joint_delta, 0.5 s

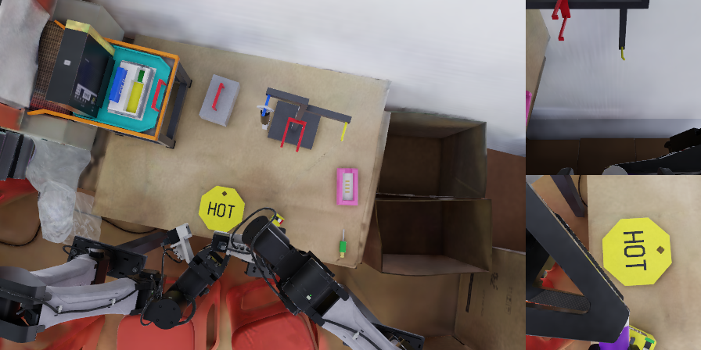R joints 61 113 119 -69 -14 -28, 188 35 238, -2 50 -86, 100 5 0, 15. L joints -85 82 30 51 -58 -92, 179 69 231, 89 -45 0, 0 1 100, 47. Camera 290 26 1010, 6 2 -100, 28 -96 0

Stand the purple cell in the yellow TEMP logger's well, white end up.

R500499500501500500485 L500501501498499503453
